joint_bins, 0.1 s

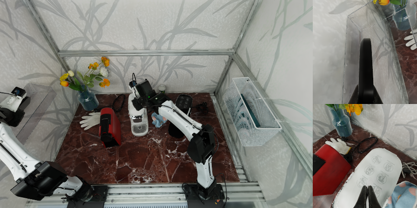R joints 41 112 112 -39 -1 0, 421 54 283, 58 50 -64, 65 -76 0, 0. L joints 53 81 106 -63 18 62, 264 558 408, 70 40 -59, -7 -79 -61, 16. Camera -120 -58 903, 64 0 -77, -1 -100 -1

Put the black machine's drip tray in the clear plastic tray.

128 128 128 128 128 128 0 129 128 129 127 129 128 0
